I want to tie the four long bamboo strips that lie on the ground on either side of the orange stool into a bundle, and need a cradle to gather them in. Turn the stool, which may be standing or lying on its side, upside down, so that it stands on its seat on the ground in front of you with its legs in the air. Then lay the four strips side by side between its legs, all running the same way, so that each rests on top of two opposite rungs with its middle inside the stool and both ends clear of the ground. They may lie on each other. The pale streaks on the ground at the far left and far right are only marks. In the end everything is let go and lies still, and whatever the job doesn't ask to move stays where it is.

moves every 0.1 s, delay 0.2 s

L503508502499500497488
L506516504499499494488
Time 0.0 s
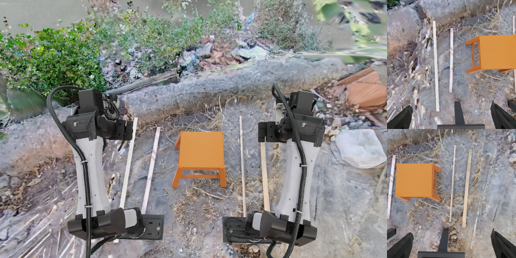C559 R563675349500589546600501500092 L426675352501588547600501496092

L511527507499499490494
L516532509499498486500
L518531507499498484500
L520530507500497483500
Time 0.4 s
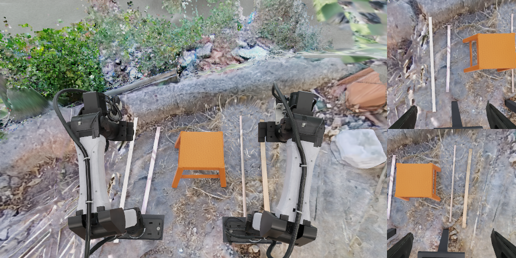C559 R563675349500589546600501500092 L428685355507590543600494496081

L520530507500497482500
L520531507500497481500
L516520505500497485500
L516521505500497485500
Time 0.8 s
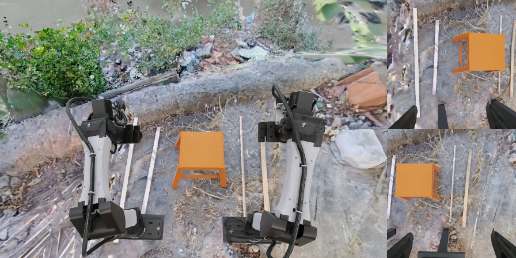C559 R563675349500589546600501500092 L434699358520589542598478499081

L516526508500497484500
L518534508498497482500
L514526505497497485500
L514526506497497484500
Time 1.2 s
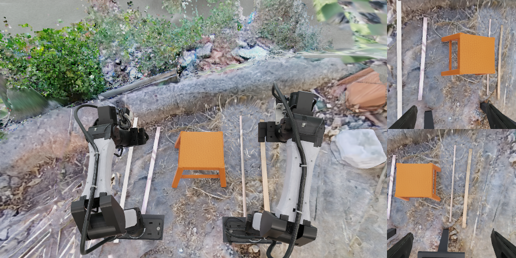C559 R563675349500589546600501500092 L438708360531585542594465501081

L515527509498497483500
L517535509497497481500
L514527504496497485500
L514525504496497484500
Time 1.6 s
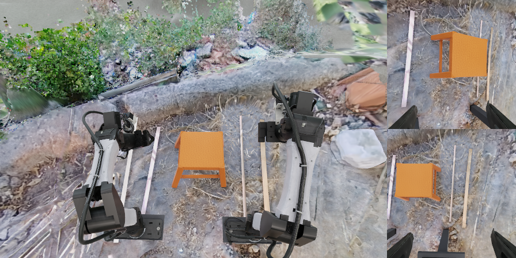C559 R563675349500589546600501500092 L442719363542581542588452504081

L515526509498497483500
L517534508496497481500
L514527502495498484500
L515525503495498484500
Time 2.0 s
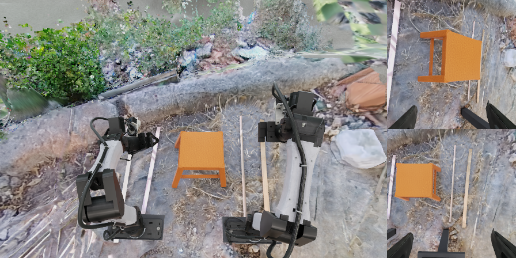C559 R563675349500589546600501500092 L446730366552575541580440507081

L516526508498498483500
L518534507496498482500
L516527501494498484500
L516525502494498484500
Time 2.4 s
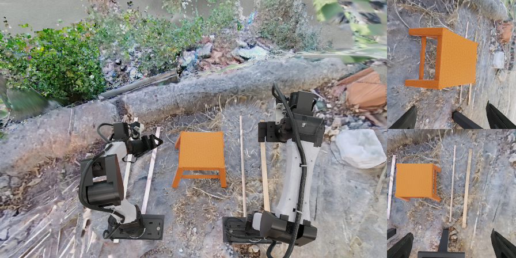C559 R563675349500589546600501500092 L450741370561567542571430510081

L517526506497499483500
L520534505495499481500
L519527499493500484500
L519525499493500483500
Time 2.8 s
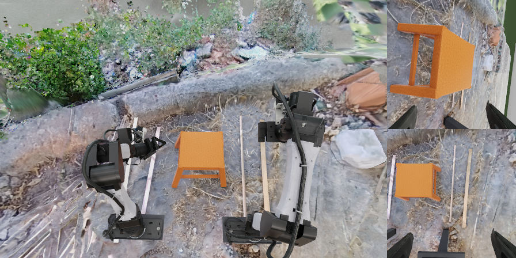C559 R563675349500589546600501500092 L453752373568559543560421512081

L519525505496499483500
L520533504494499481500
L517526499492500484500
L516524501492500483500
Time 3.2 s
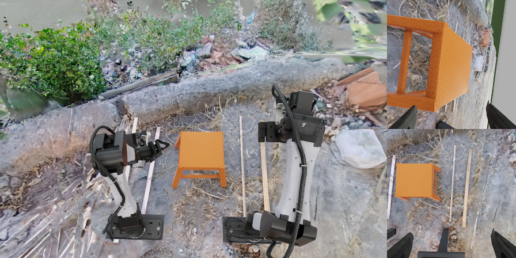C559 R563675349500589546600501500092 L458763375575549544548414514081

L515519509496500484500
L515521509496500485500
L514518506495500486500
L512512507496500488500
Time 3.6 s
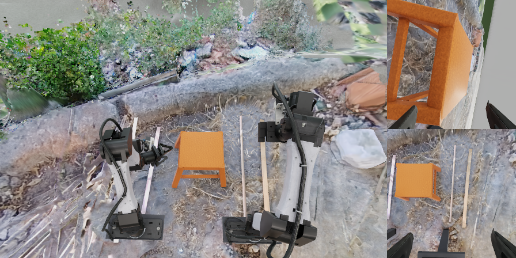C559 R563675349500589546600501500092 L462773376581541543536409519081

L510509507496500490500
L508508506497501491500
L507506506498501493500
L507506505498501494500
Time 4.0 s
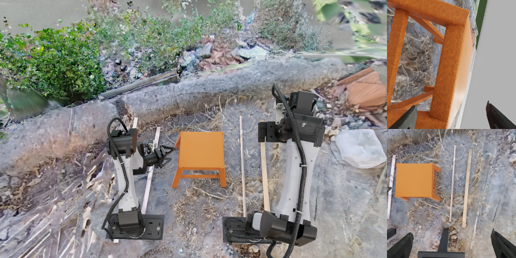C559 R563675349500589546600501500092 L464778377583534544527406522081

L507504505499501494500
L506505506500502494500
L506505505499502495500
L505503504500502496500
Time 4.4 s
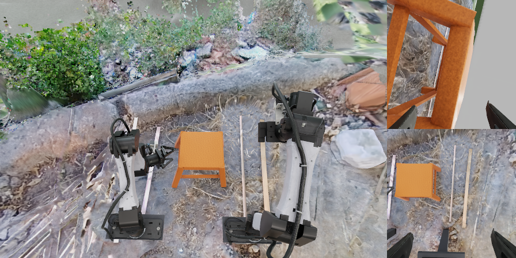C559 R563675349500589546600501500092 L465781378584531544522406524081

L505500504501502497500
L504499503501502497500
L503498503502502498500
L503498503502502498500
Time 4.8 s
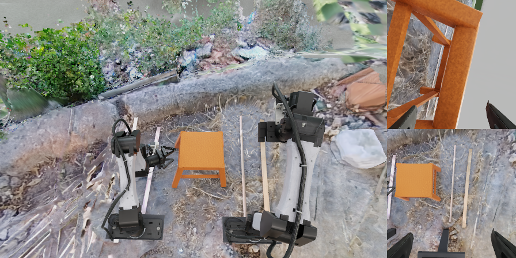C559 R563675349500589546600501500092 L466782378585530543520406526081

L503498503502502499500
L503498503
L502499502
L502499501
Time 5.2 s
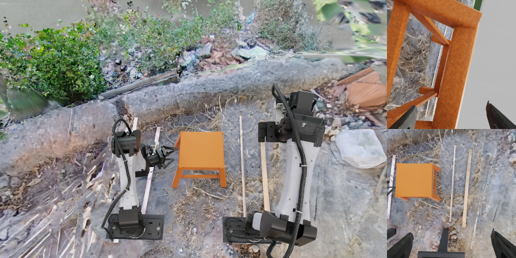C559 R563675349500589546600501500092 L466782379585529543520405525081

hold
hold
hold
hold
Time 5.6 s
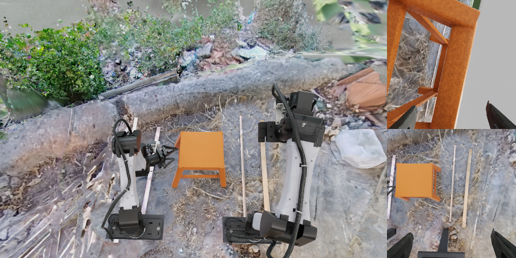C559 R563675349500589546600501500092 L467782379586528542519405524081

hold
L507501502501502500500
L515503503502504500500
L526505504503507500500
L533507504504509500500
L532507505504509500500
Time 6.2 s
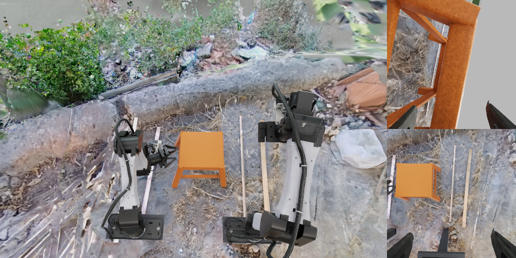C559 R563675349500589546600501500092 L471782380588527539521404521081

L529507506504508500500
L519505505503505500500
L511505503502503500500
L504503501
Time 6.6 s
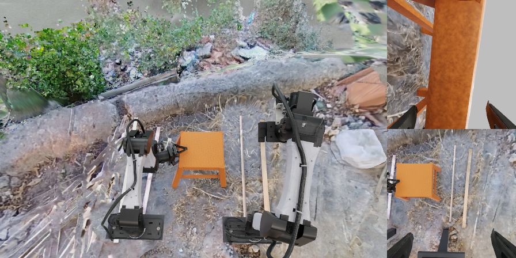C559 R563675349500589546600501500092 L482785382592525531522403513081

L501502501
hold
hold
hold
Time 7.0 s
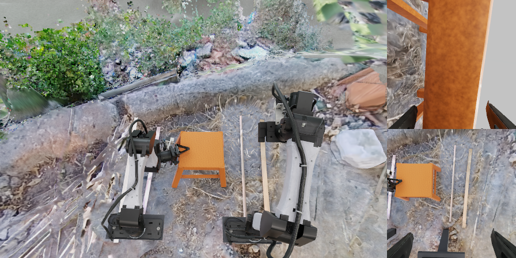C559 R563675349500589546600501500092 L483785382592525530522403512081

hold
L500501500500500500460
L500501500500500500460
L500500500500500500460
L499503499498499501460
L498504499497498501460
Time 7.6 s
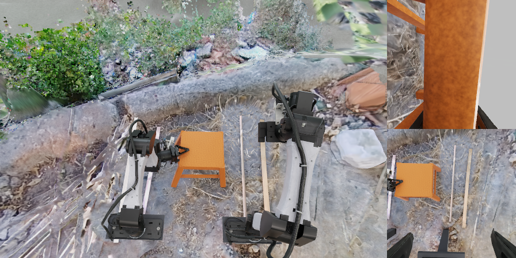C559 R563675349500589546600501500092 L483784383593523529522403509049

L498504499498498501460
L498504499498498501490
L499503498
L501497499
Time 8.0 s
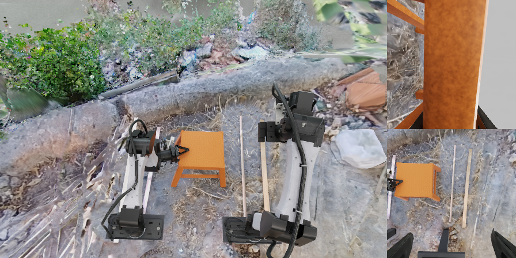C559 R563675349500589546600501500092 L483784383593523529522403509048

L503490499
L508473502
L513457505
L517439509501499500490
L517430512501499499460
L517426513501499499460
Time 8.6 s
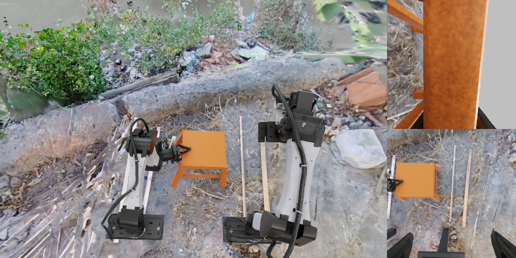C559 R563675349500589546600501500092 L487777382592527529524404511044

L517423514503499500460
L518418515507501502460
L515428515512503500460
L518422516516505501490
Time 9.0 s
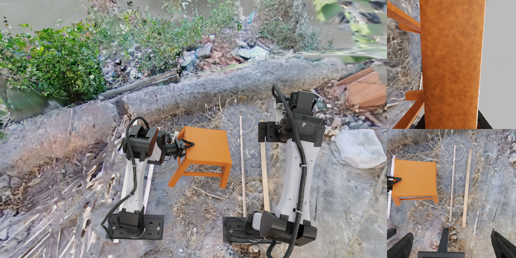C559 R563675349500589546600501500092 L491765382588537529531408526042

L518425513515505507490
L517431514517506504490
L520426521521507506490
L520431522519506510490
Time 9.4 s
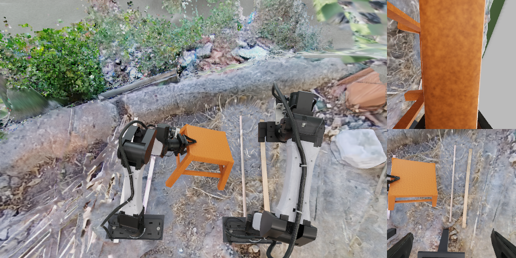C559 R563675349500589546600501500092 L494757381583550527542414530041

L516434523520505506490
L520432527522505508490
L521435527519505511490
L519435527519505506490
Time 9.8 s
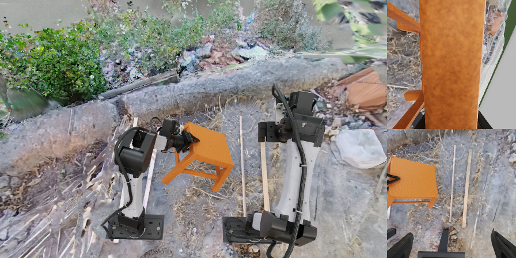C559 R563675349500589546600501500092 L495754380573564523558424530041

L518436529522505498490
L520435529520505501490
L523438527517504507490
L524437528518504503490
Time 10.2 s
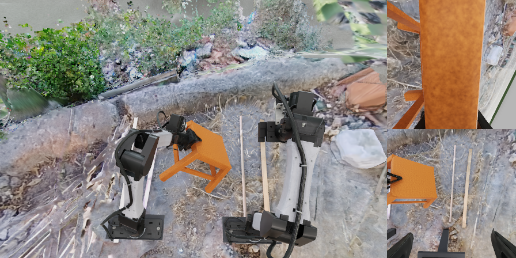C559 R563675349500589546600501500092 L496753380562576521570435530041

L523437530520505496490
L522441528517504500490
L522448526514503508490
L526453528515503513490
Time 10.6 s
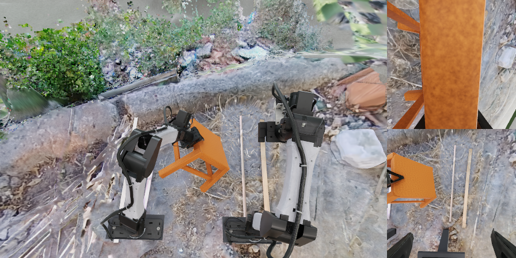C559 R563675349500589546600501500092 L499751381552583520578445528041

L530462530516504514490
L526476529514503516490
L519489527511501519490
L516494527510500520490
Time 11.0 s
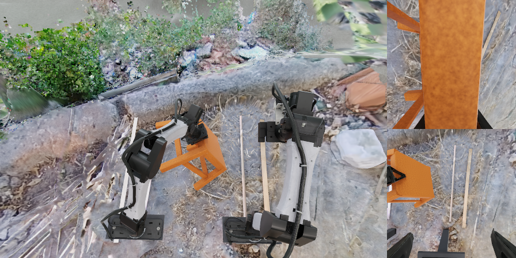C559 R563675349500589546600501500092 L504748382533592520590463523041

L516497529512499520490
L516498531513499519490
L515502531513498519490
L513507529512498520490
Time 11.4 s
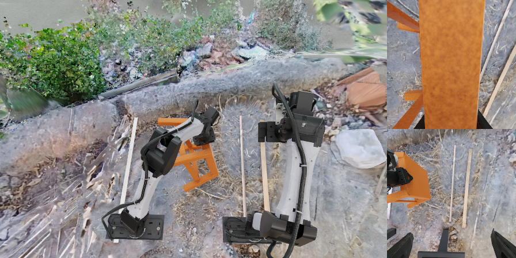C559 R563675349500589546600501500092 L507758382506599516597491521041

L510512528512497518490
L508514528512498516490
L506503527512498510490
L506503527513498506490
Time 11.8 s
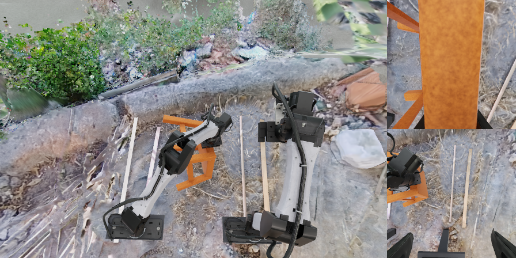C559 R563675349500589546600501500092 L509771383482597515597515520041

L507500526513498503490
L508500525512499502490
L508493522511500501490
L508492521510500500490
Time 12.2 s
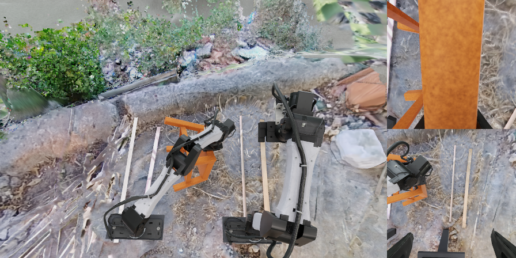C559 R563675349500589546600501500092 L508781385474595516595522522041

L509489522511500499490
L507493522510500498490
L505496519509500499490
L505498518508500499490
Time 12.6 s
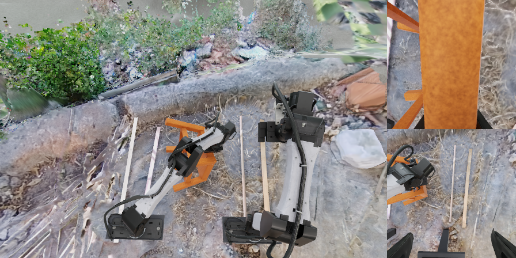C559 R563675349500589546600501500092 L509783385473595518595523521041

L505499518508500499490
L505501518508500499490
L505504517508500498490
L504507517507500498490
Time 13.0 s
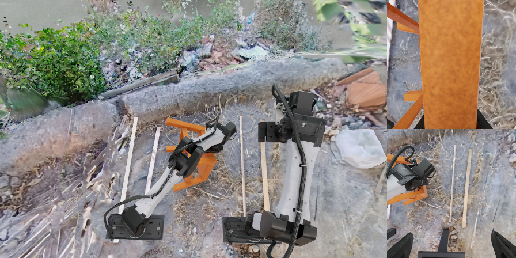C559 R563675349500589546600501500092 L509783385472594519595524521041

L502508516506500498490
L502508515506499498490
L502508515506499498490
L501508515505499498490
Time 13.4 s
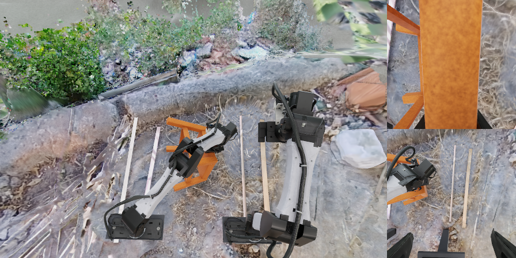C559 R563675349500589546600501500092 L510784386473594520595523521041

L501508514505499498490
L501508515505499498490
L500508515505499498490
L501508515505499498490
L501508514505499498490
L501508515505499498490
L500508515505499498490
L495506510505499495490
L489505506504500492490
L482502500502500490490
L479501496500499488490
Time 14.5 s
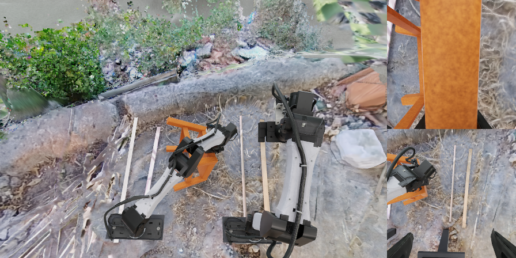C559 R563675349500589546600501500092 L509783385475594524596521520041

L483502497499499490490
L489502498498499493490
L493502500497499496490
L495503500497499496490
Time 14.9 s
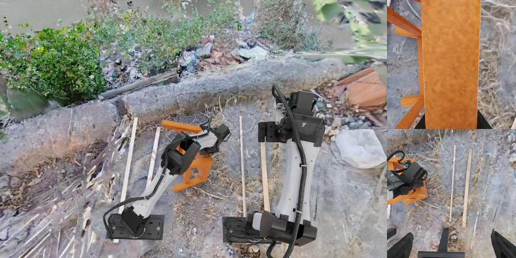C559 R563675349500589546600501500092 L505783384483595526597512521041

L495502500497499496490
L495502501497499497490
L495502501497499497540
L496502501497499497540
